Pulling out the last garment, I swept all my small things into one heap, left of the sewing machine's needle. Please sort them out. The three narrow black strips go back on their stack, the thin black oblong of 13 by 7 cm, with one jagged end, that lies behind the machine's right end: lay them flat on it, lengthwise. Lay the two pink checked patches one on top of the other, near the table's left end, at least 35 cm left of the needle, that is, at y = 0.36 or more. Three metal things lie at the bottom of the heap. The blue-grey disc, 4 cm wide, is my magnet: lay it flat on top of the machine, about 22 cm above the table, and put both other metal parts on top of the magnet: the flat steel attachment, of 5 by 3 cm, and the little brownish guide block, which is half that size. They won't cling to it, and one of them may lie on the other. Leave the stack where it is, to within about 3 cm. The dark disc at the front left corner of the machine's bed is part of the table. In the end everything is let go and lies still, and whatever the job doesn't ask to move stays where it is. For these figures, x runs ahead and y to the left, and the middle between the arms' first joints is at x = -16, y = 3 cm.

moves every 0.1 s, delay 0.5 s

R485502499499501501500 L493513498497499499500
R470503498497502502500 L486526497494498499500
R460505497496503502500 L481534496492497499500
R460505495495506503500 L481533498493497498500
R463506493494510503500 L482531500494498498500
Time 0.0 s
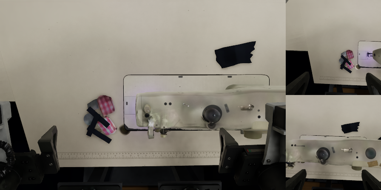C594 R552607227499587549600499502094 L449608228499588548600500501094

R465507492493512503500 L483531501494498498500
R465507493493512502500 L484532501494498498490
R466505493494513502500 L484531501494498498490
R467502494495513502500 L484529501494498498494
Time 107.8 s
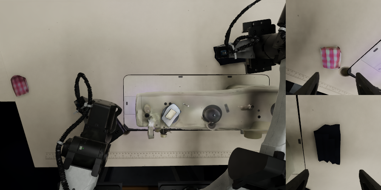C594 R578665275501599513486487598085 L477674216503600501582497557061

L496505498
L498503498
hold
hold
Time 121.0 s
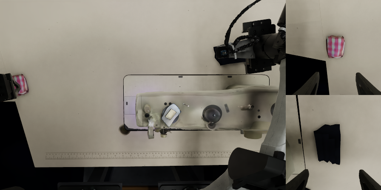C594 R579665275501599513486487598085 L407666246500600500598500521061

hold
hold
hold
hold
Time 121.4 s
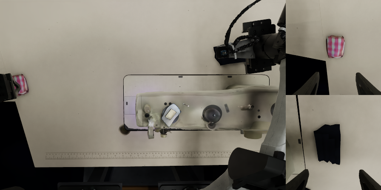C594 R579665275501599513486487598085 L407666246500600500598500521061

done
